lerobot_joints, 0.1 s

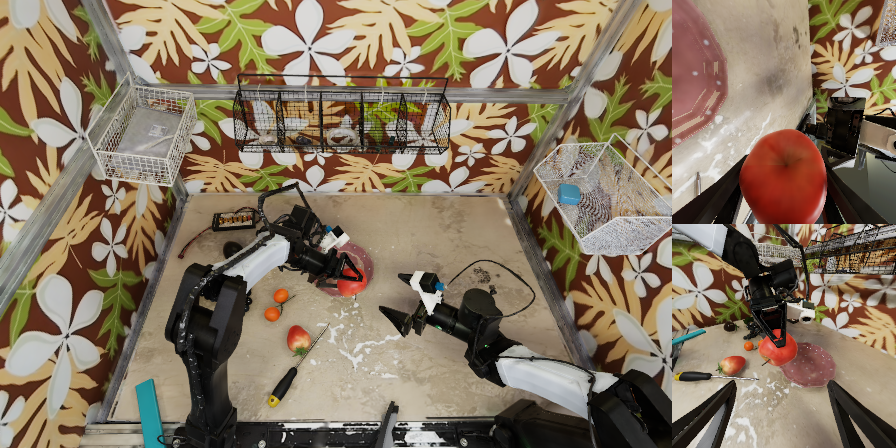R joints 27 70 17 44 -29 -4, 270 -74 180, 55 83 -15, 83 -55 -1, 95. L joints -22 111 81 -41 58 -14, 322 22 148, -19 -84 -50, -23 -46 86, 67. Camera -96 72 885, 63 -2 -78, -1 -100 1
{"right_j1.pos": 26.6, "right_j2.pos": 69.8, "right_j3.pos": 17.5, "right_j4.pos": 43.8, "right_j5.pos": -29.2, "right_j6.pos": -4.3, "right_grip.pos": 99, "left_j1.pos": -22.4, "left_j2.pos": 110.7, "left_j3.pos": 80.7, "left_j4.pos": -41.3, "left_j5.pos": 58.4, "left_j6.pos": -13.6, "left_grip.pos": 69}

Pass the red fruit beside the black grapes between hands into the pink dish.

{"right_j1.pos": 26.6, "right_j2.pos": 69.8, "right_j3.pos": 17.5, "right_j4.pos": 43.8, "right_j5.pos": -29.2, "right_j6.pos": -4.3, "right_grip.pos": 100, "left_j1.pos": -23.0, "left_j2.pos": 111.3, "left_j3.pos": 82.7, "left_j4.pos": -39.9, "left_j5.pos": 61.8, "left_j6.pos": -15.9, "left_grip.pos": 64}
